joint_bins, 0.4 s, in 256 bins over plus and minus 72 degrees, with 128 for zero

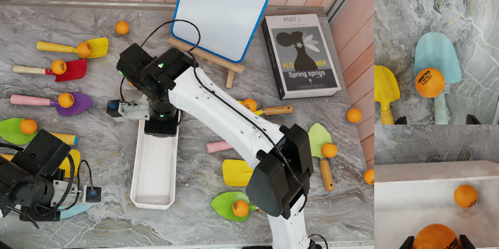R joints 44 121 113 -80 1 -40, 299 -16 125, 2 1 -100, 100 -10 2, 39. L joints -32 62 45 -67 -1 59, 145 214 89, 8 -4 -100, -100 3 -8, 56. Camera -4 0 856, 38 -10 -92, -4 -100 9

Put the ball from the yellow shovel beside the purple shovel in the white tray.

128 132 114 146 128 127 96 129 137 116 148 128 129 155
